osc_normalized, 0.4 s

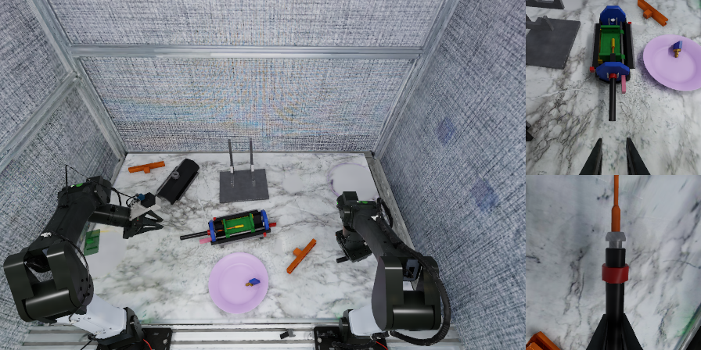R 223 -345 74, -6 -22 -97, -95 -29 12, 13. L 288 261 171, 18 -73 -66, -97 -24 0, 20. Camera -126 -51 887, 65 -1 -76, -1 -100 1

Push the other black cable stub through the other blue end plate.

[0.174, 0.037, 0.054, 0.185, 0.118, 0.795, 1.00, 0.000, 0.000, 0.000, 0.000, 0.000, 0.000, 0.57]
